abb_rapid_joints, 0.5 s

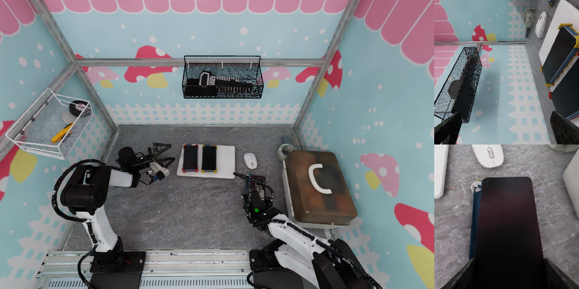R joints 30 58 16 -13 31 28, 241 -263 57, 68 -19 -71, -18 -98 9, 75. L joints -3 110 45 65 63 90, 413 135 174, 41 -91 -1, -2 1 -100, 100. Camera -115 -71 896, 63 -1 -78, -1 -100 1
T_ROB_R: MoveAbsJ [30.5,58.2,16.2,-12.7,30.7,28.5], vmax, fine, tool0;
T_ROB_R: g_MoveTo 75.0;
T_ROB_L: MoveAbsJ [-3.0,110.4,45.2,64.6,63.0,90.4], vmax, fine, tool0;
T_ROB_L: g_MoveTo 99.6;

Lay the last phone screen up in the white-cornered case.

T_ROB_R: MoveAbsJ [29.7,59.4,13.5,-3.4,26.7,27.6], vmax, fine, tool0;
T_ROB_R: g_MoveTo 60.3;
T_ROB_L: g_MoveTo 99.8;
